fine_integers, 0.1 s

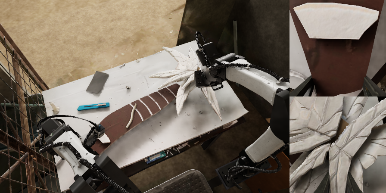R 368 -228 107, 34 -14 -93, -30 -95 3, 27. L 293 323 55, 10 -13 -99, -91 -41 -4, 77. Camera 1 204 873, 45 -20 -87, -40 -92 0
36800,-22840,10665,29662,-4532,5514,2709,29298,32297,5463,25852,-16711,2392,7731

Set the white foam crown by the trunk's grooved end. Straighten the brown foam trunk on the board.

33333,-22859,11156,29943,-3745,6326,0,31929,31772,4012,23439,-19168,1970,3668
